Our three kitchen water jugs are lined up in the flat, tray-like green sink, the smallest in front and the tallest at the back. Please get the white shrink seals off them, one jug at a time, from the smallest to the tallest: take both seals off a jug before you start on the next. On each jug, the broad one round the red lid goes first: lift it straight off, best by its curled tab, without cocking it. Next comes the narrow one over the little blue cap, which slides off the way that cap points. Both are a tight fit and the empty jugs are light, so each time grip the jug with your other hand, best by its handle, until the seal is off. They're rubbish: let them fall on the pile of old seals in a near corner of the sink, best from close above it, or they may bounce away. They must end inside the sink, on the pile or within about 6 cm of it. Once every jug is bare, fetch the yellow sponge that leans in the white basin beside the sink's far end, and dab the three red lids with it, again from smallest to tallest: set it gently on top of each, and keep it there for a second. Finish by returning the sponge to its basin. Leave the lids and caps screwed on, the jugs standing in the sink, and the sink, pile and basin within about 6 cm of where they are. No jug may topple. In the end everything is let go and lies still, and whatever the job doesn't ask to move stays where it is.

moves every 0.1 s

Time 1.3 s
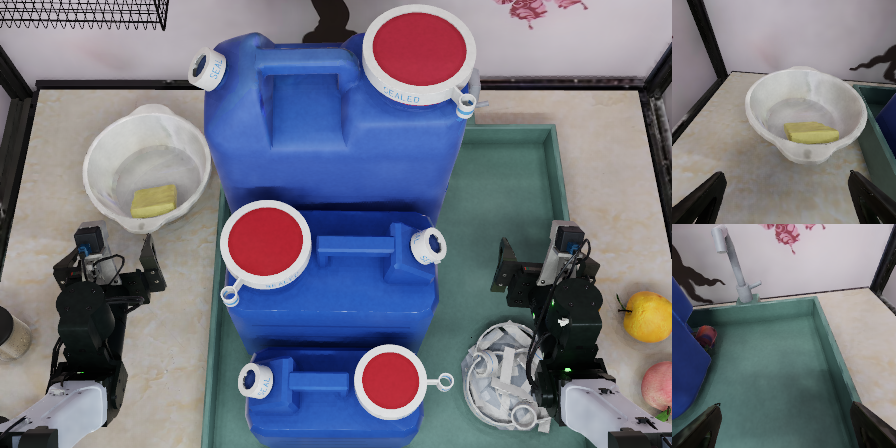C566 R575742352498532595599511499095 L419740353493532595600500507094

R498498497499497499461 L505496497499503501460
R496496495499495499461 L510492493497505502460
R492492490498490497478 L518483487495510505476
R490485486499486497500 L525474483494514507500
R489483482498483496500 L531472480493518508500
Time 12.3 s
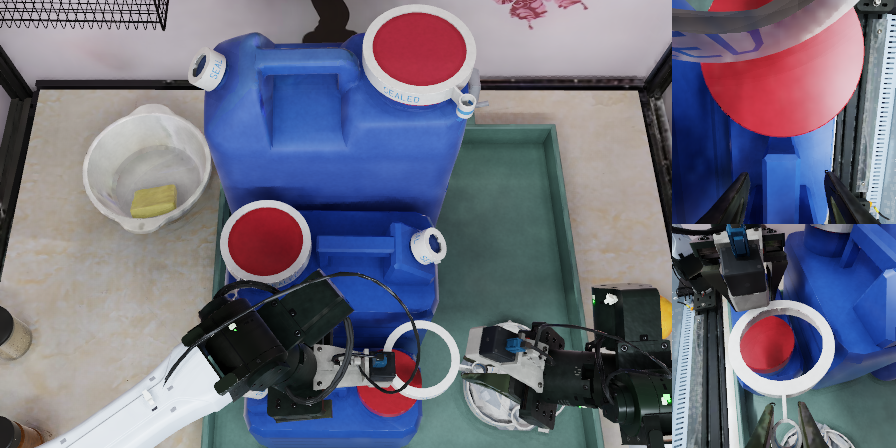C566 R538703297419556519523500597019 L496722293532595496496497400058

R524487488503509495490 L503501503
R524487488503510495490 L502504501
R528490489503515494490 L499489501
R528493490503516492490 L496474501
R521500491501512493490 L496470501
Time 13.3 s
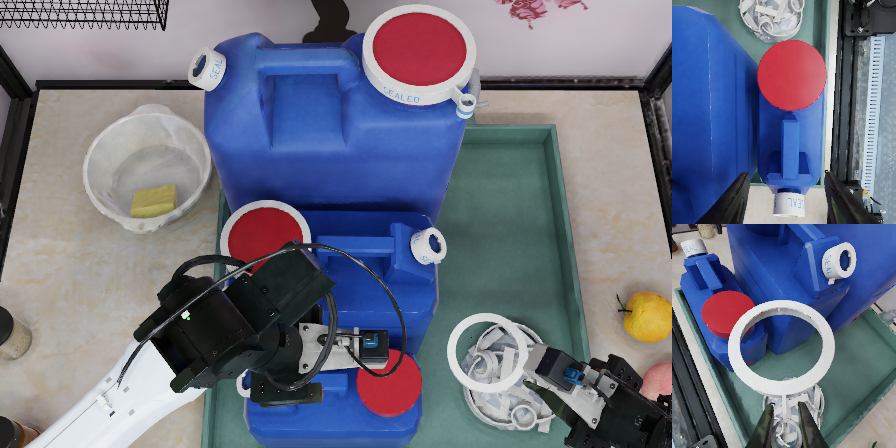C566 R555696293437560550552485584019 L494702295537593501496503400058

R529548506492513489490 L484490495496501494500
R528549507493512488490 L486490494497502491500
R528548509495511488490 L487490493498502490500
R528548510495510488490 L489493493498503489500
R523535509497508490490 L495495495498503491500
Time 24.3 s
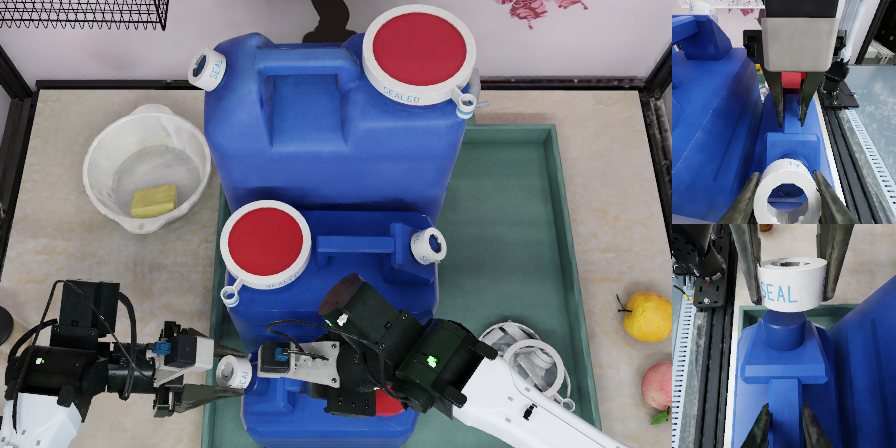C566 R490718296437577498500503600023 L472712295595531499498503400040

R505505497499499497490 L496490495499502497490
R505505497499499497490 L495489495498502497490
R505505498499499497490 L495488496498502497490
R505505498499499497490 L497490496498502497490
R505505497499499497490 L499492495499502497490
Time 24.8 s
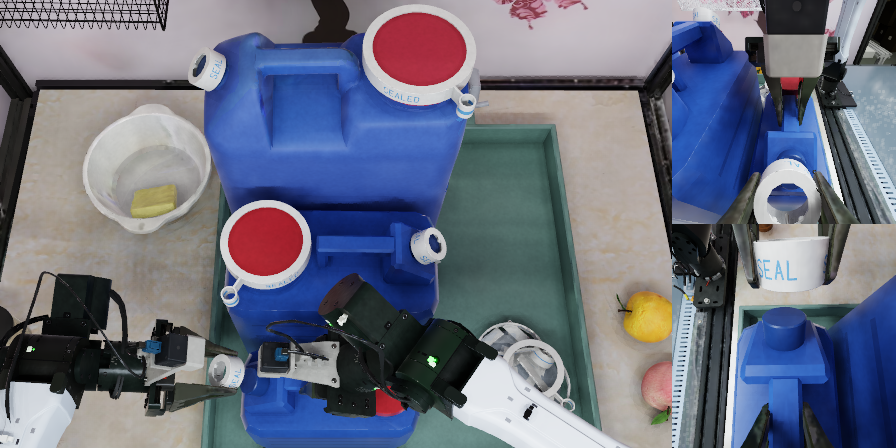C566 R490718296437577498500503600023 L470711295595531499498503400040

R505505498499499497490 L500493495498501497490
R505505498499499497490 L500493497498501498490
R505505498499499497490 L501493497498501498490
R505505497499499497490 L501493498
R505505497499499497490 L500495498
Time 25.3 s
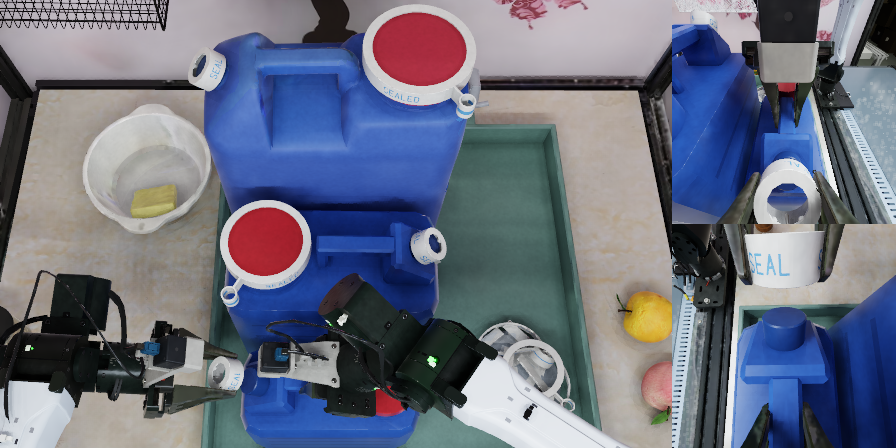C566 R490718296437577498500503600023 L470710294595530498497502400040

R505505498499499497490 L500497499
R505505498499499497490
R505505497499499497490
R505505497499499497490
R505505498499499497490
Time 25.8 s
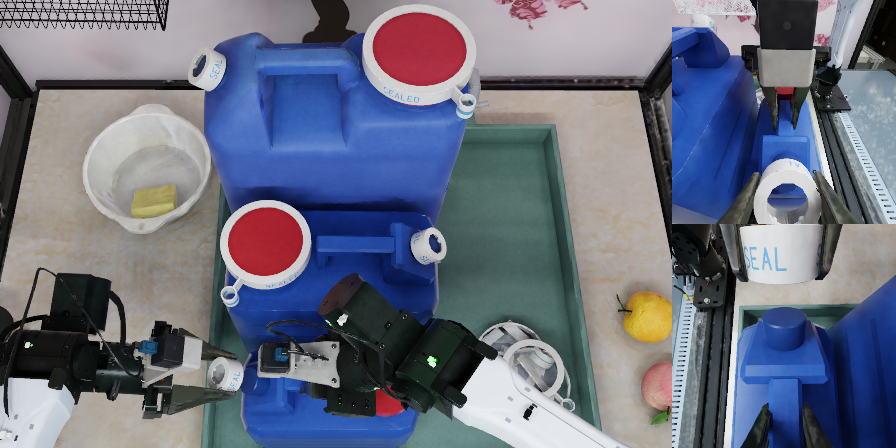C566 R490718296437577498500503600023 L470709294596529497496501400040

R505505498499499497490
R505505497499499497536 L500495498501499501490
R505505498499499497536 L501490495501498503490
R503503498499500498529 L502482489501497506490
R491489505501501505500 L503477484501496509490
R490489505501502505500 L505480480500495512490
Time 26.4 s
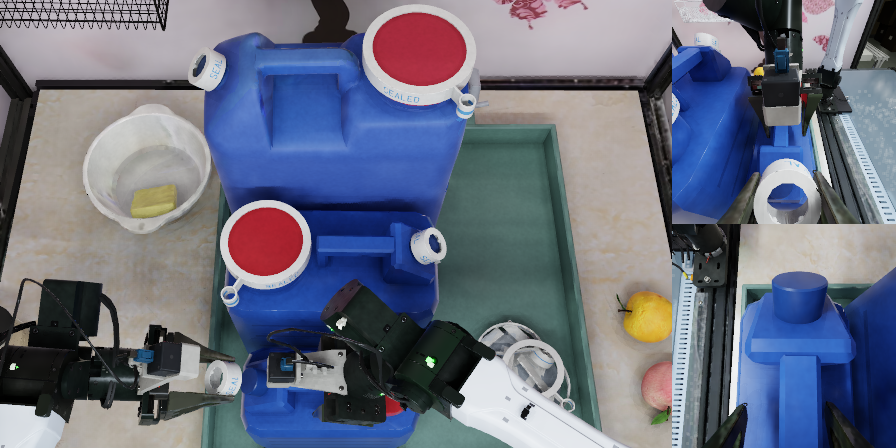C566 R494723294443582495498505600057 L471703292595530499498505400040

R491489505501502505500 L507486479497494513490
R496475505501502505500 L512493481495493515490
R502461504501502505500 L517495486496492516490
R504459504501501505500 L515497495497491514490
R509457503501500504500 L517498503498489513490
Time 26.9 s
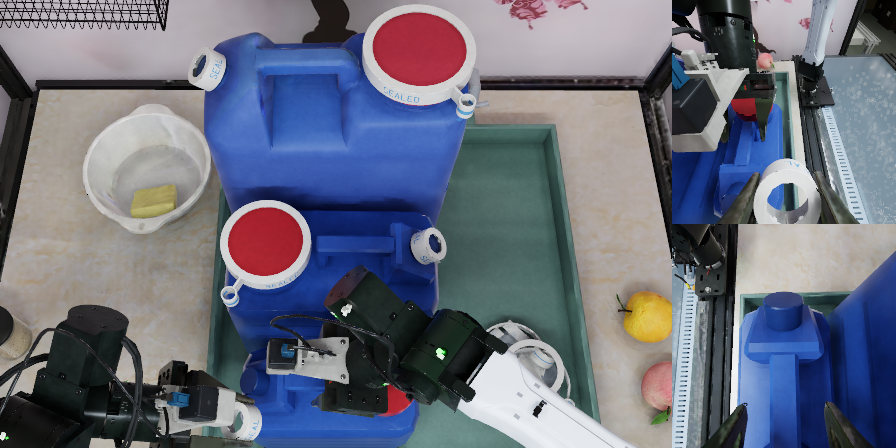C566 R494715297442581497500504600057 L477697279590544495493503400040

R513457500500499503500 L520499508500488512490
R513456499500498503500 L523498507502489510490
R514459504501498504500 L530497509503489509490
R515465509500497503500 L536497512503487509490
R514472512500497503500 L537496513504487507490
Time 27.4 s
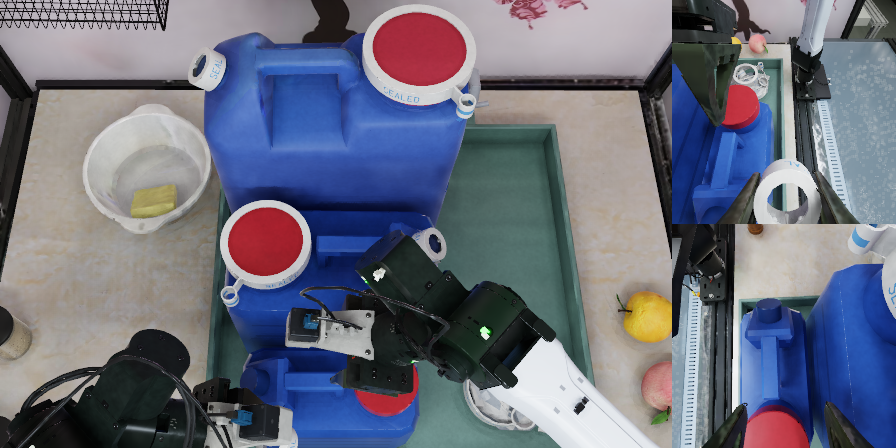C566 R500699302440580501504502600057 L488698273581558494493499400040

R510476512501497503500 L540496517505485505490
R507479509501496504500 L541496520506484504490
R505478510502495505500 L545492520507485502490
R502481507501496505500 L536490519507487499490
R501483506502496505500 L536491521507487499490
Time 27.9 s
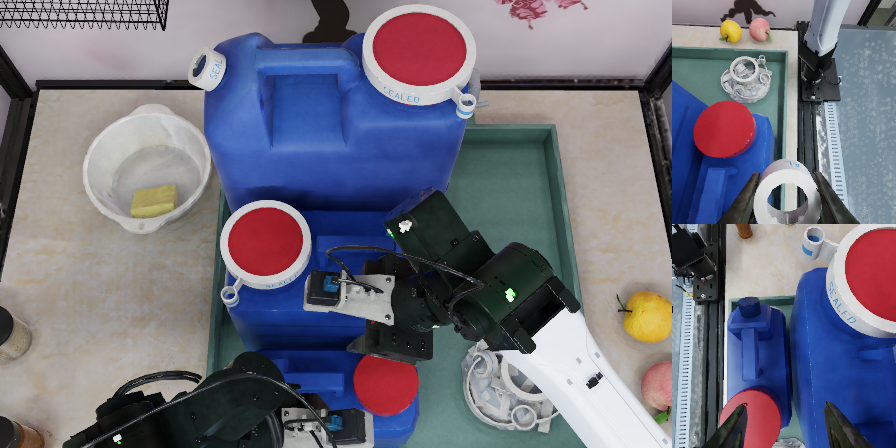C566 R505693308440580502505501600057 L503701273574567499500499400040

R499484504502496505500 L539492520507488498490
R499482507502496506500 L548492519507489498490
R498484506502496506500 L538493516507490497490
R497486505502496505500 L538494518507490497490
R496487504502496505500 L539493520507490497490
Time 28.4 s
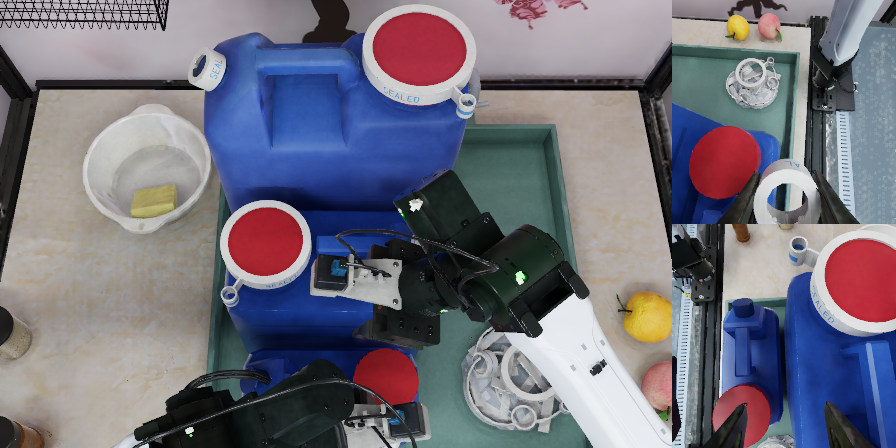C566 R506690311439579503504499600057 L516703276570571505505502400040

R496485505503497506500 L549493521507490497490
R496486504502497506500 L539495518506491496490
R496487503502497506500 L537498519506491497490
R495487504503497506500 L537499520506490496490
R495487505503497505500 L546499522506491496490
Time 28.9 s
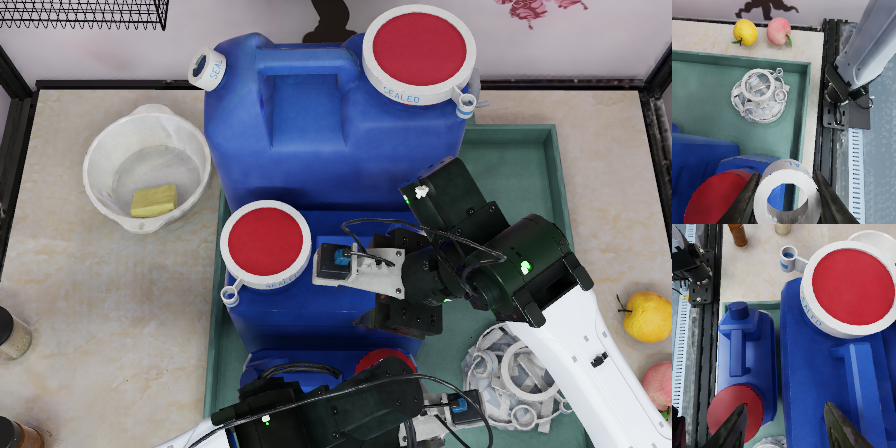C566 R506687314438578504504498600057 L530706280567573510510504401040

R495488504503497505500 L537501518505492496490
R495488503503497505500 L535504519505492497490
R496489502502497505500 L535505521506491497490
R496488503502497506500 L542507523506491496490
R496488503502497506500 L534506520505492496490
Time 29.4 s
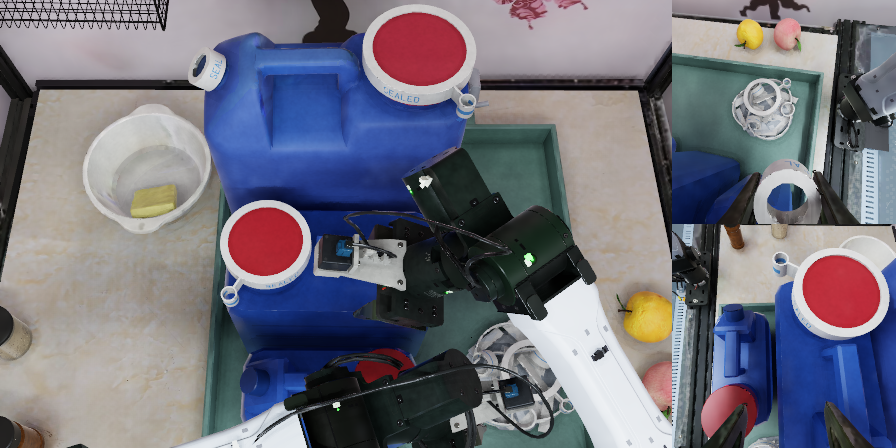C566 R506686316437577505504497600057 L543713285564575513514505401040

R495490502502497505500 L532511520505492497490
R495489502503497505500 L532511522505492496490
R495489502503497505500 L537514526506491496490
R495489502503497505500 L530511522505492496490
R495490502502498505500 L529515522505492496490
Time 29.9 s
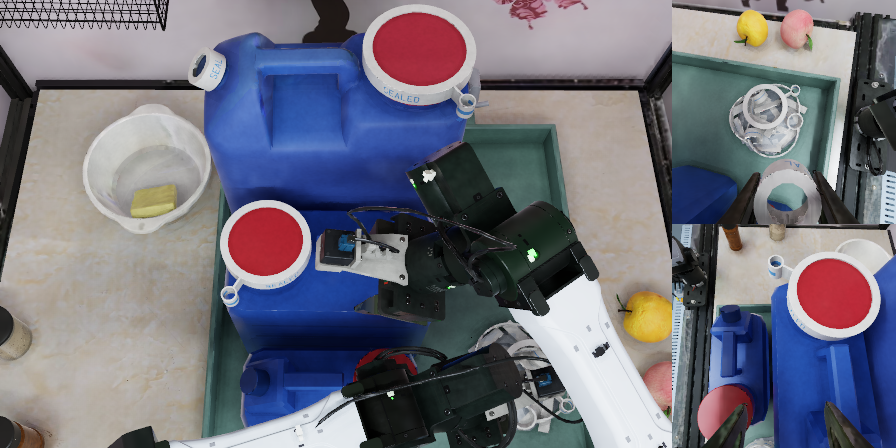C566 R507685317436577506504495600057 L552723289561578515517506402040

R495490502502498505500 L529515523505492496490
R495490502502498505500 L533518527505492495490
R495490502502497505500 L527514524505492495490
R495490502503497505500 L524518526505492496490
R495490502503497505500 L524519528505491496490
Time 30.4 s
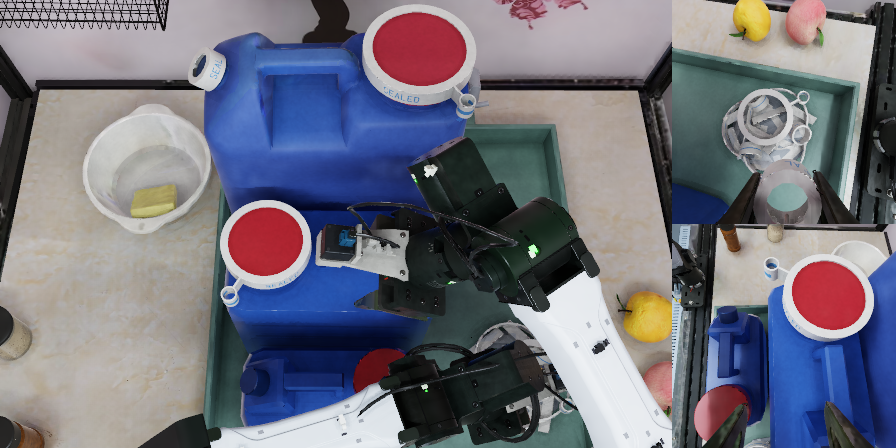C566 R507684318436577507504495600057 L560733294559579517519506402040

R495490502503497506500 L529522532506491495490
R495490502502498506500 L523518528505491496490
R495490502503498505500 L521520527505492496490
R494490502503497505500 L521517526505492496490
R494490503503497505500 L522515526506492495490
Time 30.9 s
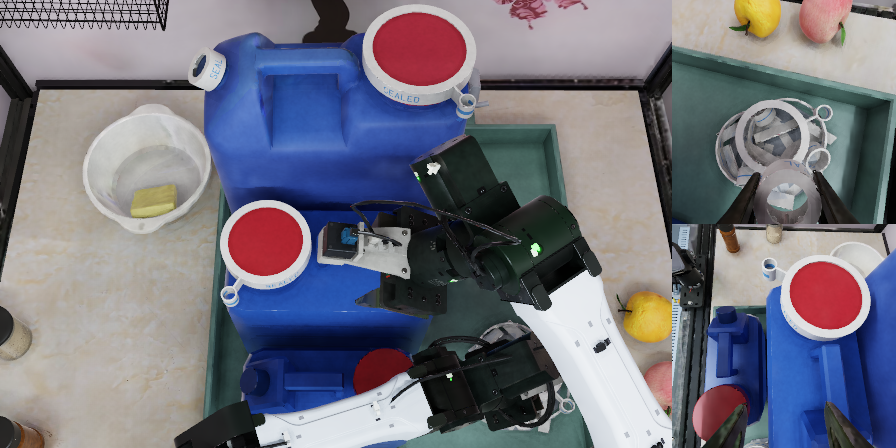C566 R507684319436576507504494600057 L566743299558579519522507403040

R494490503503497505500 L520516525505492495490
R495491502502498505500 L516514522505492496490
R495491501502498505500 L514509521505492496490
R495491500502497505500 L513505520505493495490
R495491500502497505500 L512503519505493495490
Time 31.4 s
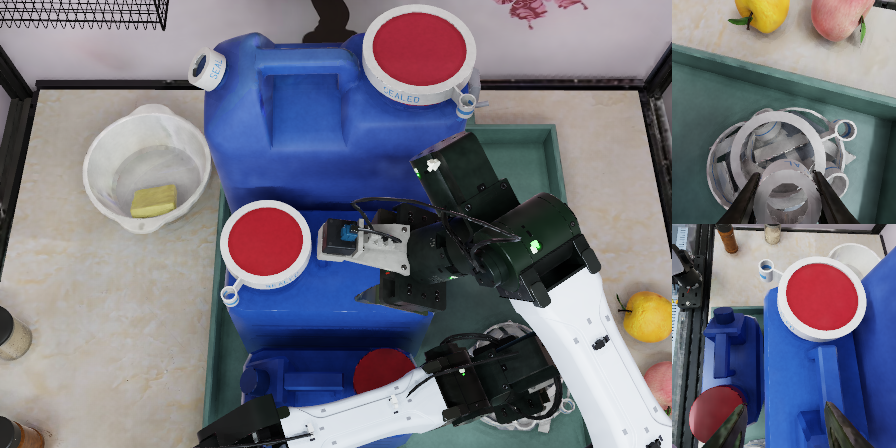C566 R507683319435576507504494600057 L570750303557579521525507403040

R495491500502497505500 L511504518505493495490
R495492501502498504500 L511504517505493496490
R496494501502498503500 L510505517505494496490
R497496502502499503500 L510505517505494496490
R498498502 L508503516505494496490
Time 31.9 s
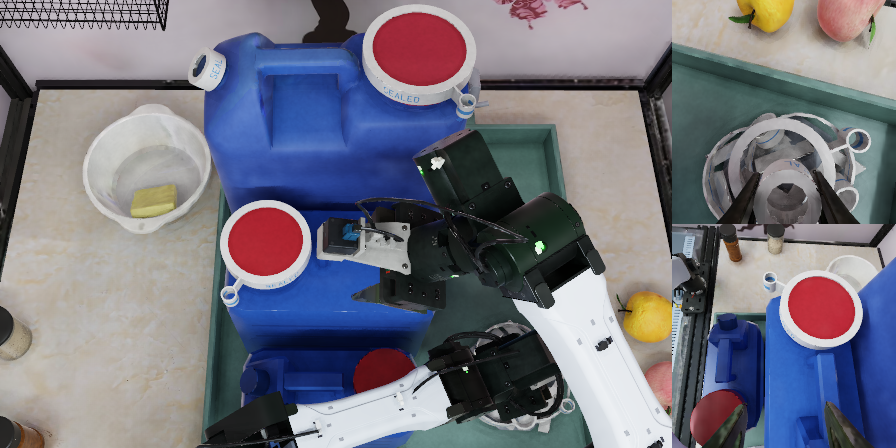C566 R506681319432573507502493600057 L571753304557579521526507404040

R499500502 L508500515505494496490
L507498514505494496523
R501502500 L507497513505494496523
L507497513505494496521
L506498513505494496500
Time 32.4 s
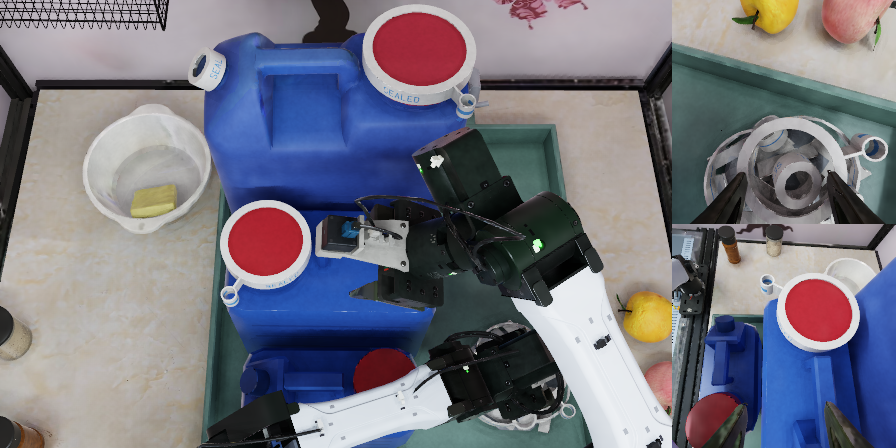C566 R505682320432573507502492600057 L572753306558578523528508404062

L505498511504495497500
L504499508503497498500
R501499499 L502500504
R501498499 L501500502
R501498499
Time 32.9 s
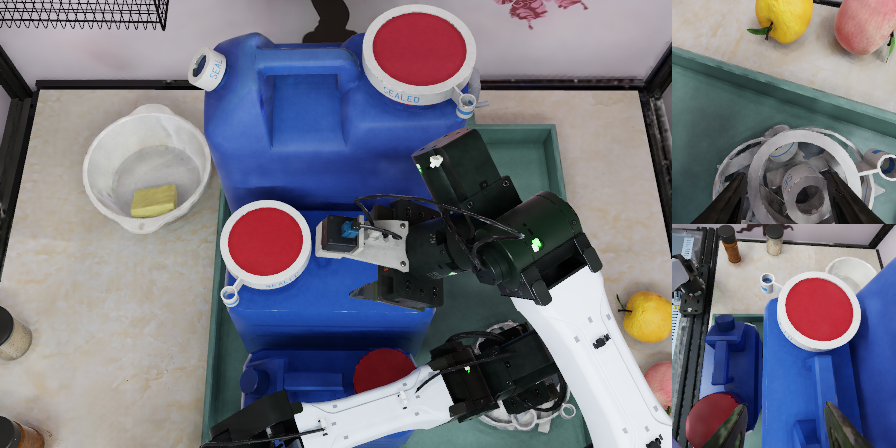C566 R505682320432573507502492600057 L573753308559576528531510406062

R501498499
R501498499
R501498499
R501498499
R501498499
R501498499
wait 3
R500500501500500499495 L495490498500499500494
R500500502501500500495 L491480496501498500494
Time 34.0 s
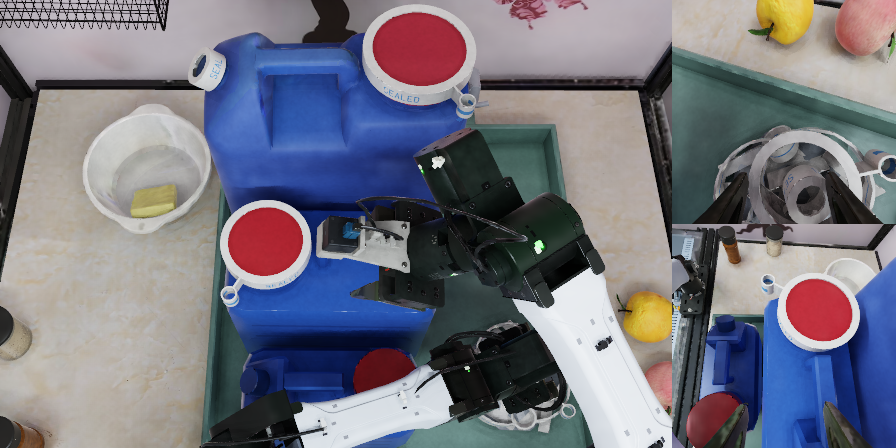C566 R505681320431572507502492600054 L573753308559576528531510406058

R500500504 L485467494501496500500
R499502506 L479454492501495499500
R499501507 L478444491502495498500
R498501507501500500500 L476439490503495497500
R497504508 L475442489502494497500
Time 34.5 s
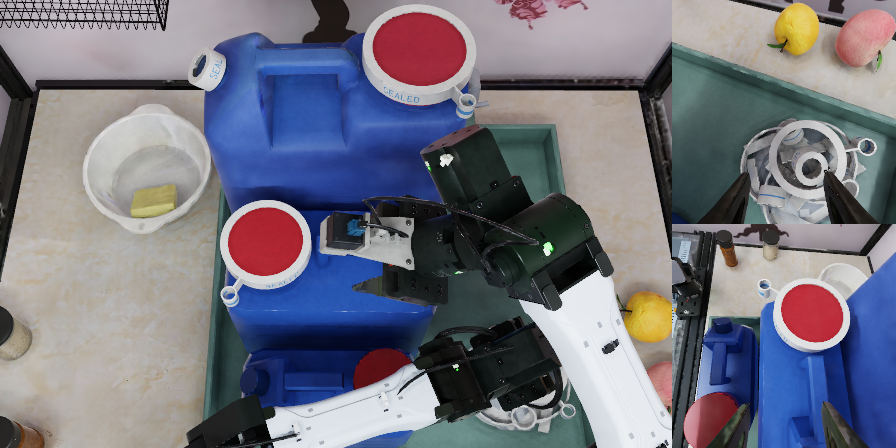C566 R506679320430571510503489599053 L569741308558575531535511407056

R496508509500500499500 L470450488502494499500
R496508510 L475463489501495500500
R496508511 L473465487501495500500
R495508513 L470464486501495500500
R494508514 L465461485501494500500
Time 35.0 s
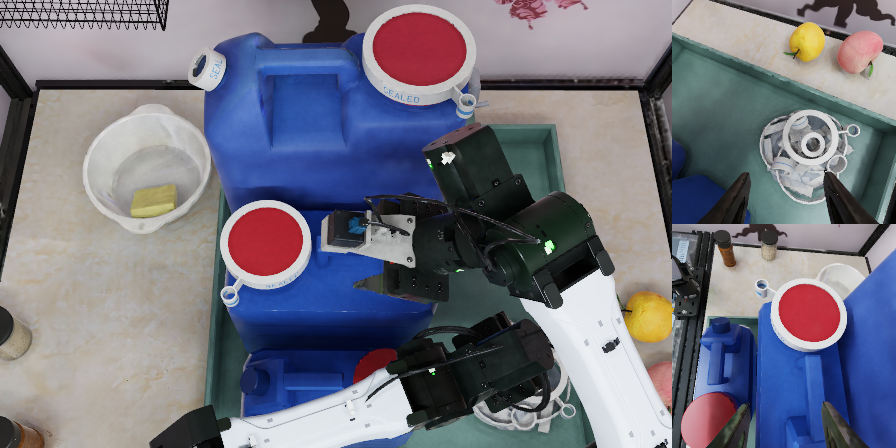C566 R506679321430571510503488599053 L561728307558573536541512410056

R494508513 L471462487501495499500
R495509513500500499500 L469462487502495498500
R495509512 L464467486502495498500
R495509513 L458469485501494499500
R494509513 L465471487501495499500
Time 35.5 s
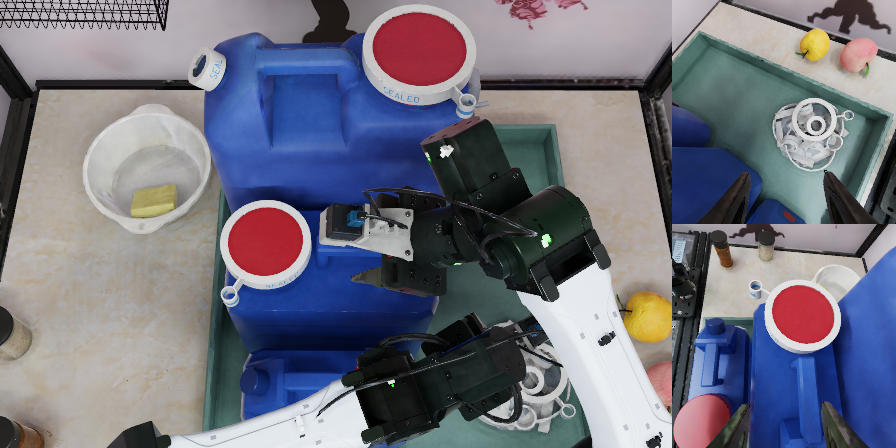C566 R506679323430571511503487599053 L549715303557572541547512413056

R494509514 L464470488502494498500
R494509514 L460476488502494498500
R494508514500500499500 L452480486501493499500
R495509512 L461480488501494498500
R495510511 L461479490502494497500
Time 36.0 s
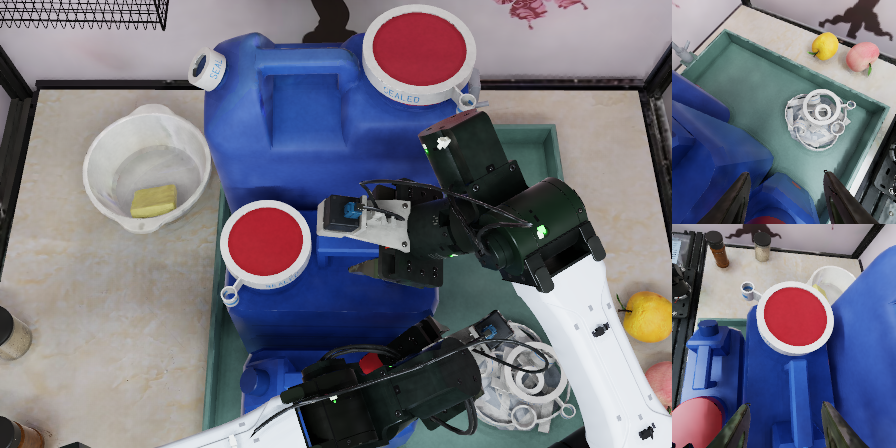C566 R505678326430570512503486599053 L536706301556569546553512416056

R495510512 L458482491502494497500
R494510513500500499500 L451486490501493498500
R494510512 L460485492501494497500
R494510511 L459485493501494497500
R494510512 L457489494501494497500
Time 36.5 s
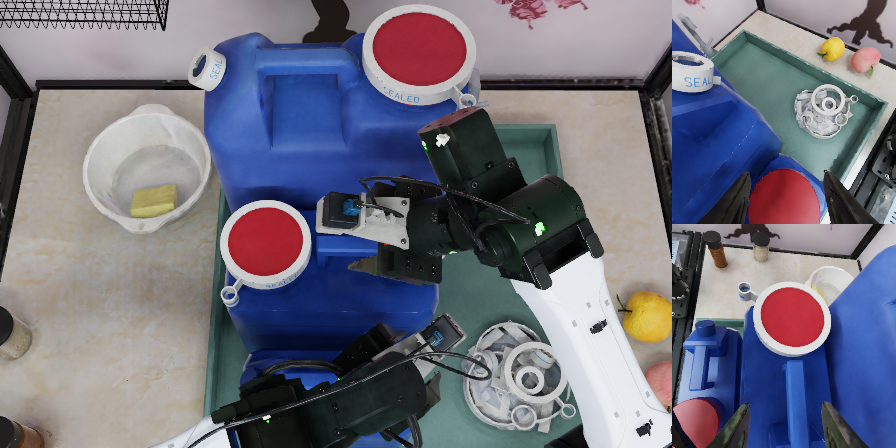C566 R505679327430570512503486599053 L524701298557566549558511419056

R494510513500499499500 L449492495501493498500
R494509512 L457492497501493498500
R494510512501500498500 L456490499502492497500
R494509510 L455493499501492497500
R494510511 L448497500501492498500
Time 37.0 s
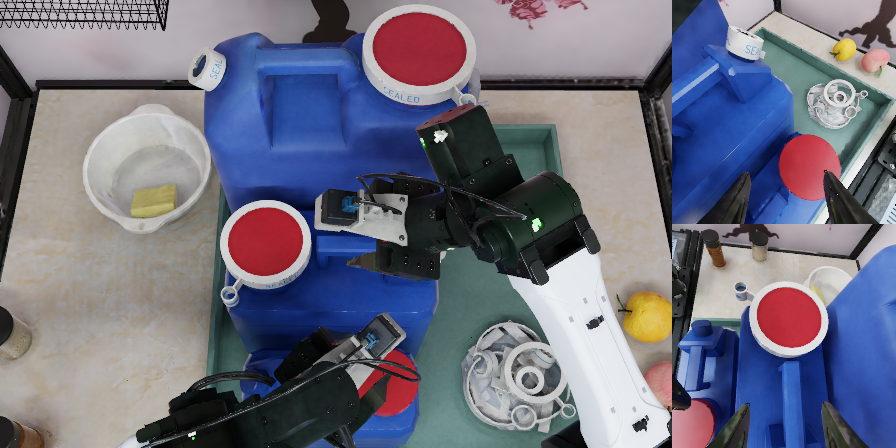C566 R504679328430570513503485599053 L510697297556564553563509423056

R494510510 L457496500501493498500
R493511511 L457495499501493498500
R493512511 L456498500501493498500
R492514511500499497500 L449501500501492498500
R493514510 L457501499501493498500
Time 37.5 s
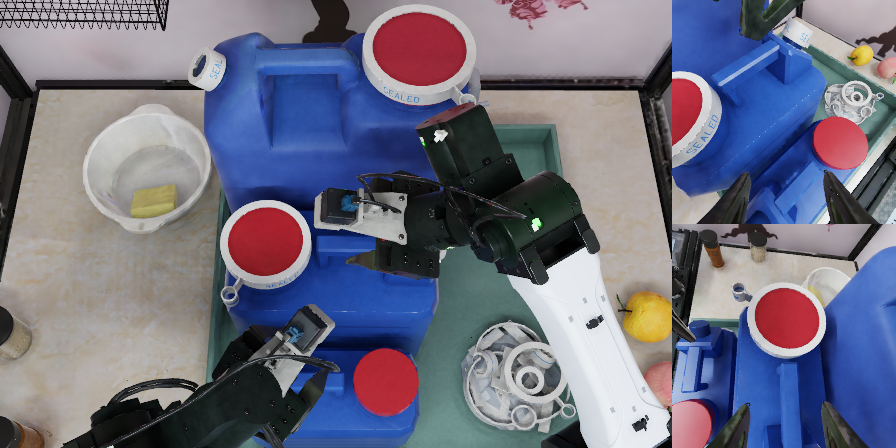C566 R504679329430570513503484599053 L492694299554559560571507430056

R492517511500499497500 L459499500501494498500
R492517510500499497500 L459501503501493498500
R492519510499499497500 L455504505501493498500
R493518509499499496500 L462504501501495498500
R493519509499499496500 L470503503501497499500
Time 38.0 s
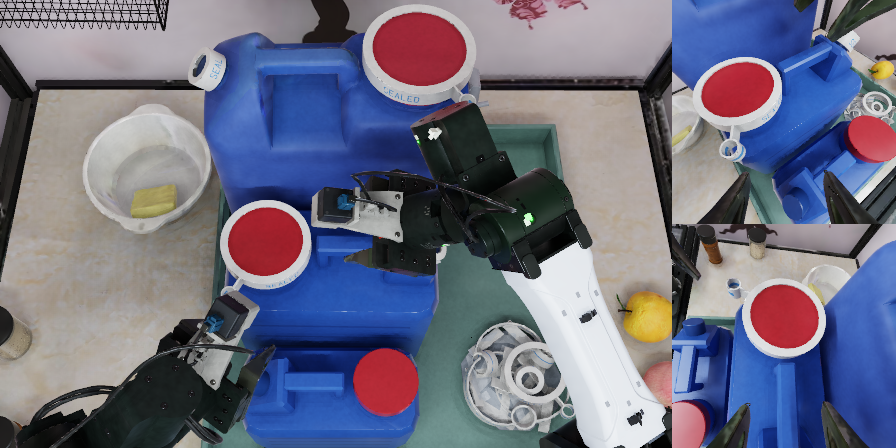C566 R504681330431571513503484599053 L476691303550554568579503439056

R492521510499499496500 L479504505501498500500
R492523510499499496500 L482507507500498500500
R492523510498499496500 L485507505501499500500
R492520509499499496500 L488504504
R492517508499499497500 L491501502502501499500
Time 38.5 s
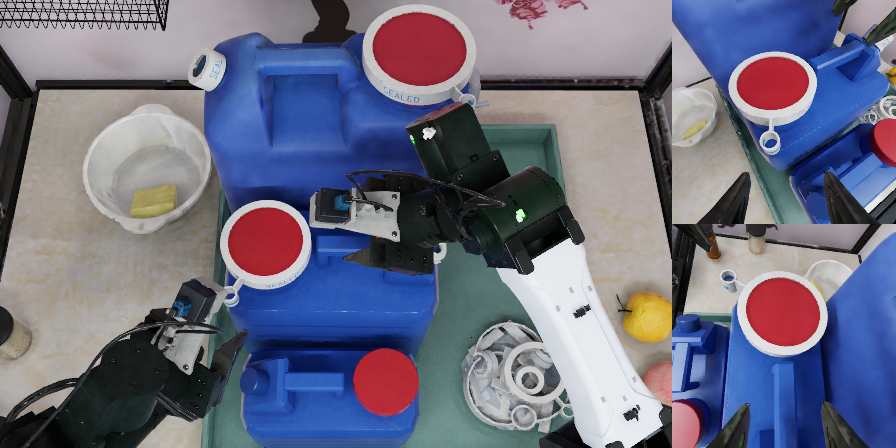C566 R503683331432572513502484599053 L469692307545555571583503445056

R492518508499499497500 L494499502503501498500
R492519508498499497500 L495500502503501498500
R492520508498499497500 L494500502503500498500
R492519508498499497500 L494499503503500498500
R492519507498499497500 L496499501503501498500
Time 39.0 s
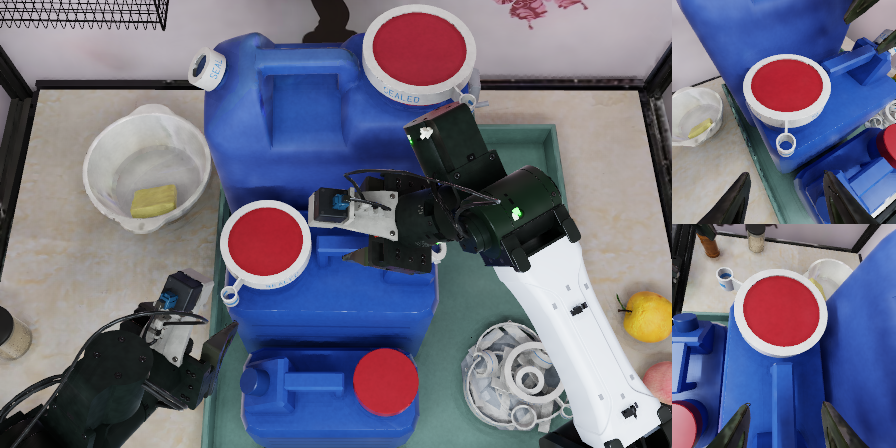C566 R503684331432572513502484599053 L466691309544553572585502447056

R493517507499499497500 L499499499502501499500
R493517506499499497500 L500500497502502499500
R493516506499499497500 L501500497502502499500
R493515505499499497500 L501500497502502499500
R494512505499499497500 L501500497
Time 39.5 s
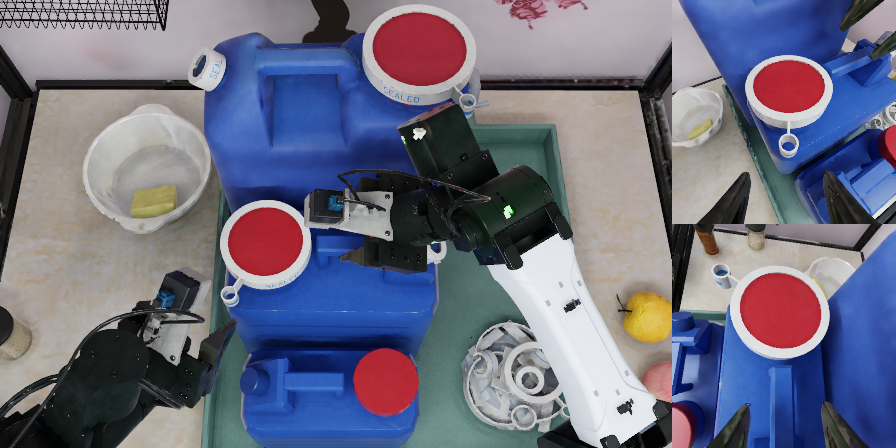C566 R502687332433573512501484599053 L465691309545553572585502447056

R496510504 L500500498
R499505503
hold
R501497499
R501496499
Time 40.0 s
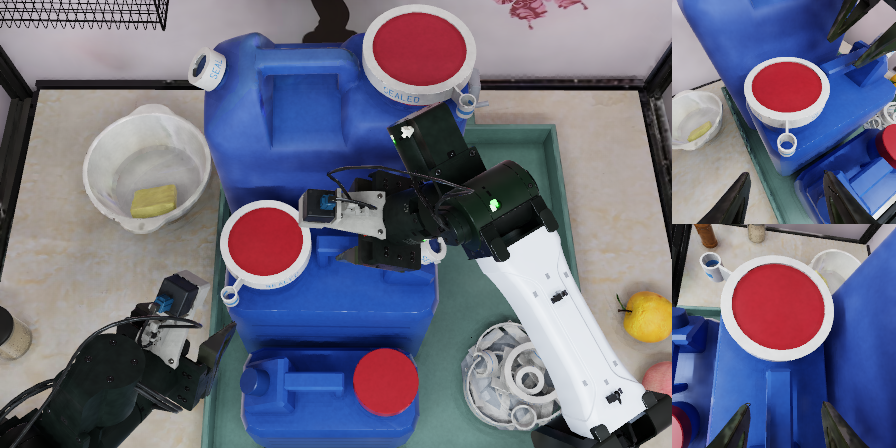C566 R501690333435575511500486599053 L466691309546551573584502446056

R501497499
R500497499
R500497499
R500497499
R500497499
R501498499
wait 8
R497509498494500500500 L505506509
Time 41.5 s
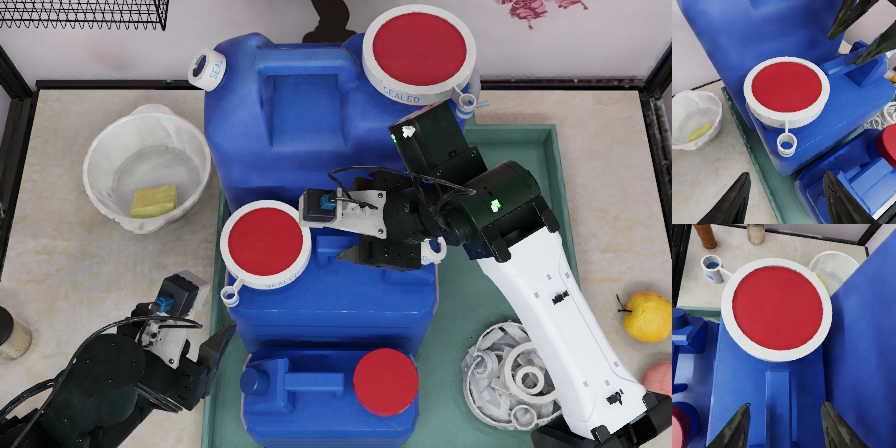C566 R501689333434575511500485599053 L466691309546551573584502446056

R494519498490501500500 L511512518
R490526498487501501500 L514516525
R487532499484501501500 L517516528
R487527501487500501500 L514510524
R487521503491500502500 L512503518503501498500
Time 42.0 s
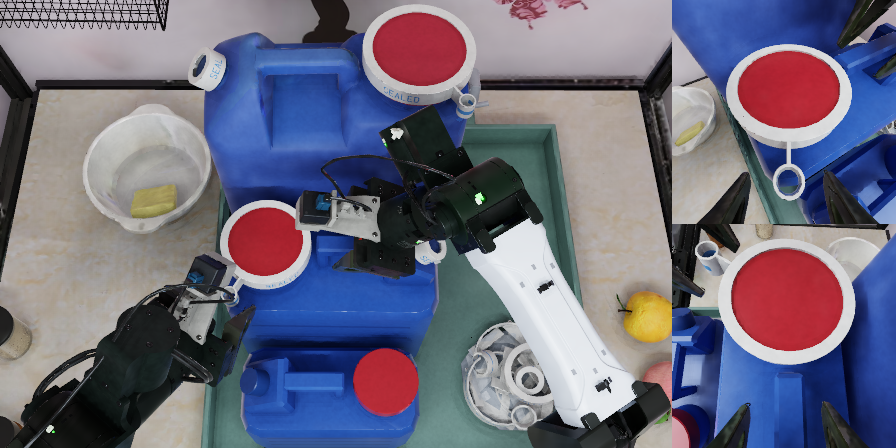C566 R500696332435576504501496600053 L470700317544555571584502446056

R490515502494500502500 L506493509504501497500
R492509501496500502500 L503492504503501498500
R492505502497500502460 L501495502502500499460
R492504501497500502460 L501496502501500500460
R493504501497500502465 L501496502501500500462
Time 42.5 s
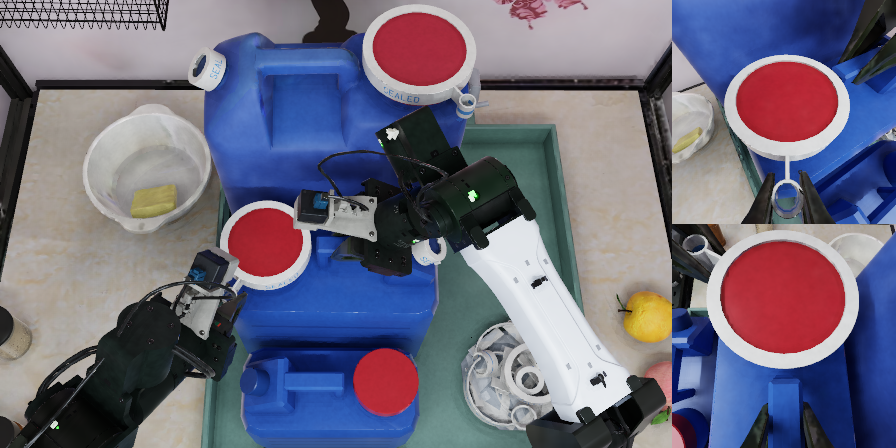C566 R500698333435576503502498600023 L471699318546553572584502445019

R493504500497500502478 L500496502501500500481
R493504500497499502477 L500496502501500500482
R493504500497499502477 L500496502501500500482
R494504500497499502490 L500493502
R494504500497499502490 L500490502
R494504500497499502490 L501486501
R494504500497499501490 L501482501
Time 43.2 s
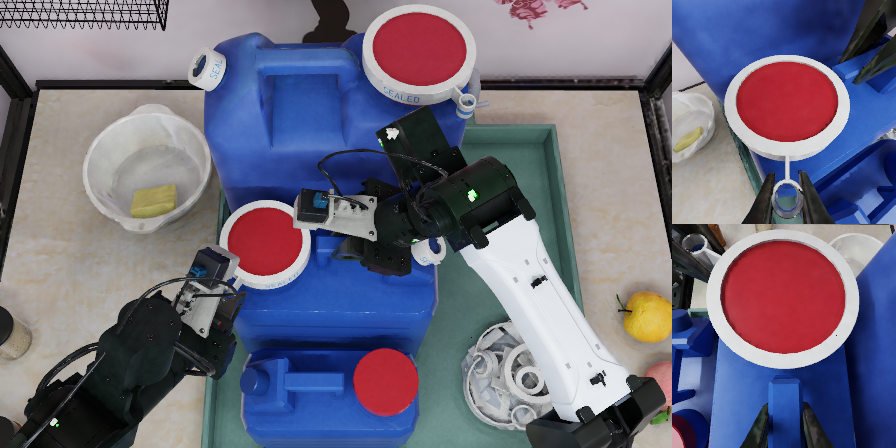C566 R499698333435576502502499600023 L471698318545554571584502445019

R494504500 L501477501
R495503499 L501473501503500498490
R497503499 L503474500504501497490
R498504499 L504472501505501496490
R499503499 L504470501506501495490
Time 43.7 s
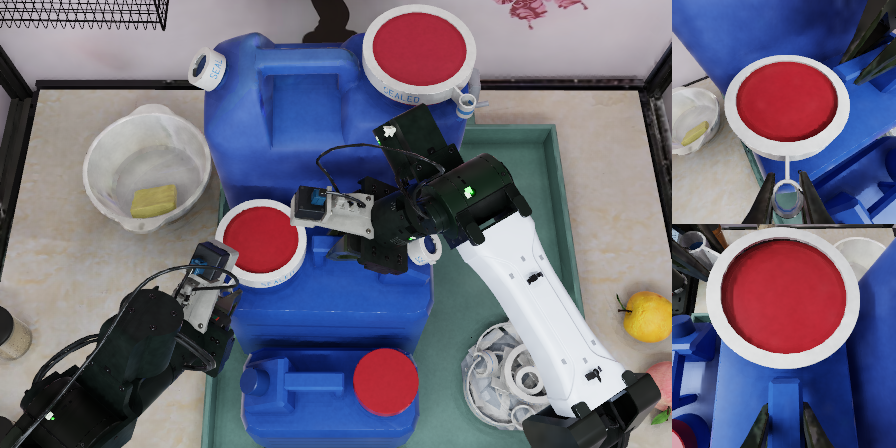C566 R498698333433575500501501600023 L470697318542558570584503447019

R500503499 L505468501506501494490
R500503500 L505468501507502494490
R500503500 L505466502508502494490
R501503500 L505466501507502494490
R502503500 L504476500504501496490
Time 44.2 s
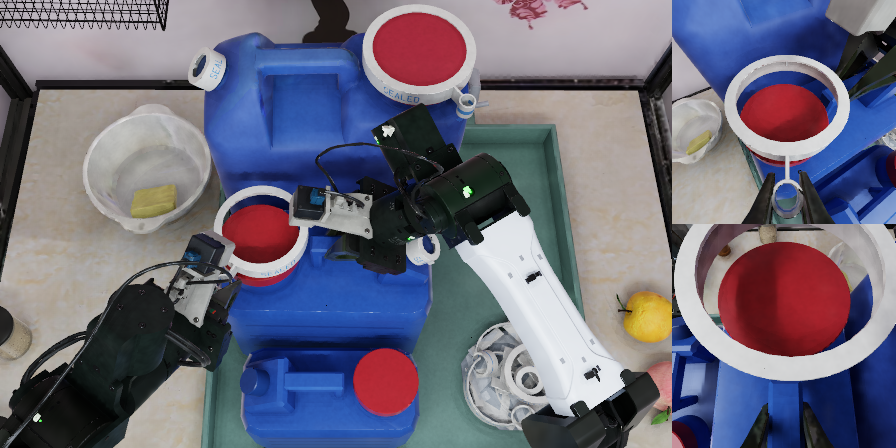C566 R498698333433574500501501600023 L471689319544553572584503446019

R502503500 L502487499502501497490
R502503500 L502495499
R502503500 L501498499
R502503500 L501498499
R502503500 L501498499
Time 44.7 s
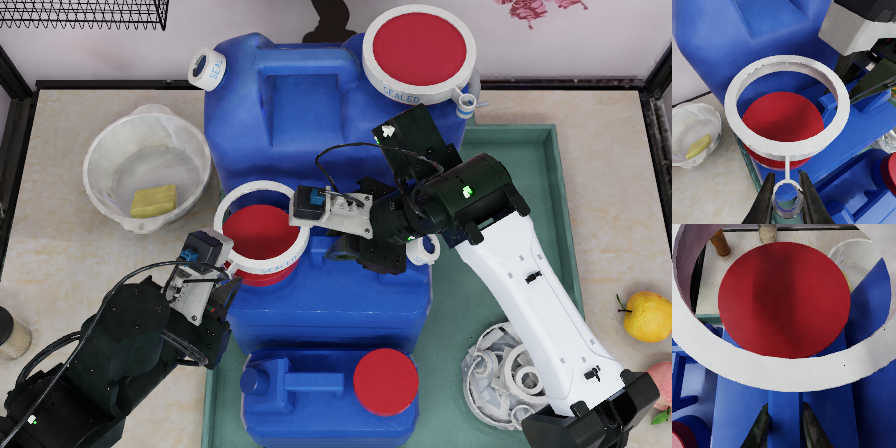C566 R498698333433574500501501600023 L471687319546552572584503445019

R501503500 L500498499
R501503500 L500498499
R502503500 L500498499
R502503500 L500498500
R501503500 L500498500
R501503500 L500498500
R502503500 L500498500
R502503500 L500498500
R501503500
R501503500
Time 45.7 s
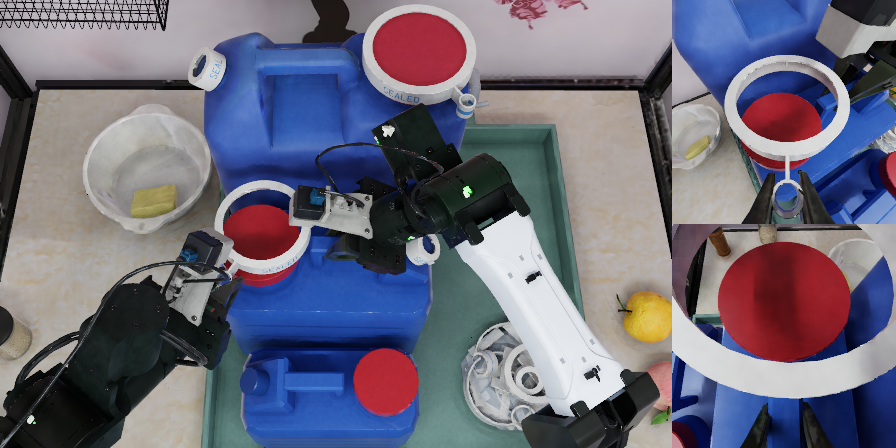C566 R498698333433574500501501600023 L471687318546551572584502445019

R502503500
R502503500
R501503500
R501503500500500499536 L496496491
R501503500501500499536 L493492483500501501490
R502502500501501499529 L488486470500502502490
R507493503503502500500 L485484462500503503490
R509487505505503501500 L488486467501503503490
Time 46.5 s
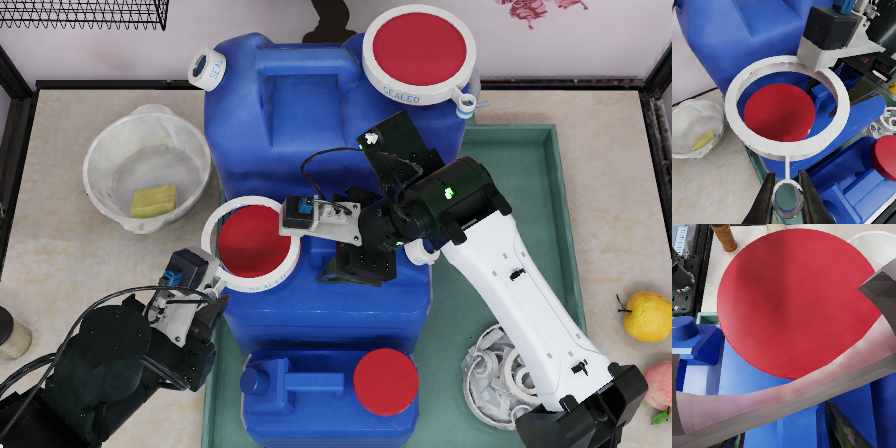C566 R495702331434575495498505600057 L468683311546553571583504444019

R509488505504503501500 L492485467501504502490
R509488504504503501500 L496483466501505502490
R512476501503502503500 L506485466501508503490
R514464498502500507500 L512491469499508505490
R513459496502499508500 L512505477497505508490
